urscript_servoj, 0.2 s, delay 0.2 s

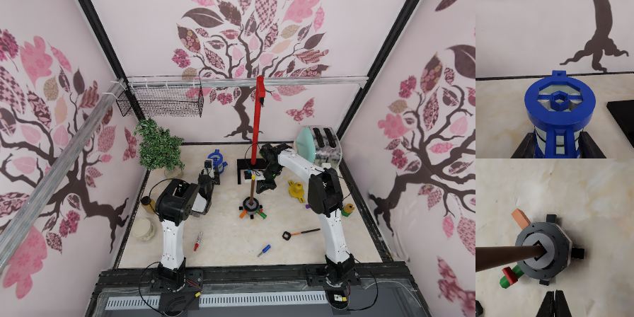R joints 27 130 111 -77 -30 -69, 341 -43 97, -28 43 -86, 96 13 -25, 0. L joints -18 120 44 69 -11 -2, 490 184 95, 99 -11 -13, -11 -99 -1, 38. Camera -127 63 894, 65 -1 -76, -3 -100 -1
servoj([0.4696, 2.2677, 1.9459, -1.3367, -0.5306, -1.2105]) # right
rq_move(255) # right
servoj([-0.3095, 2.1024, 0.7599, 1.2025, -0.1906, -0.0338]) # left
rq_move(146) # left

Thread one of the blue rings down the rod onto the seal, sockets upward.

servoj([-0.3028, 2.1210, 0.7795, 1.2046, -0.1673, -0.0314]) # left
rq_move(143) # left
